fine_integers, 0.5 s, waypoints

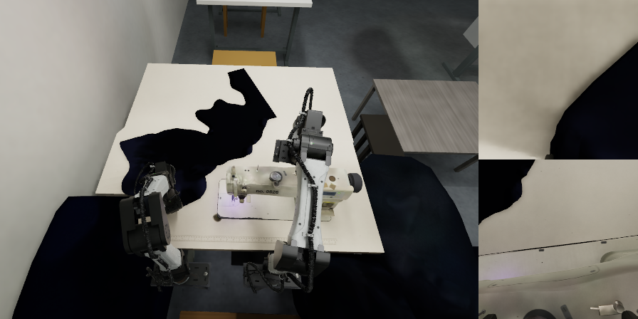R 331 -202 310, 48 3 -88, -12 -99 -10, 78. L 252 229 15, 0 0 -100, 89 46 0, 10. Camera -83 -32 953, 52 0 -85, 2 -100 2
33149,-20184,31036,-29741,2109,-7622,7842,25234,22872,1515,-16353,-26807,2,1011

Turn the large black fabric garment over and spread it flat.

40800,-18245,30750,-28486,4993,-8086,6929,26368,26728,2064,-17618,-25992,75,0
